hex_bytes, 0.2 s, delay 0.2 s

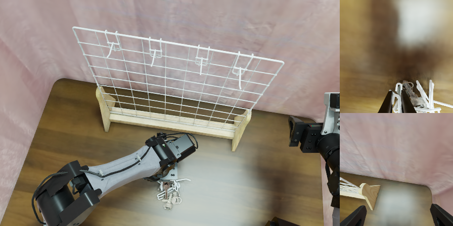R 356 639 261, 0 57 82, 100 0 1, 92. L -21 916 179, -2 100 -1, 100 2 -1, 13. Camera 947, 1 92 40, 100 -1 0

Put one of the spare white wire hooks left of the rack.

80080080080080080000085A7F574C7FE801808FFB
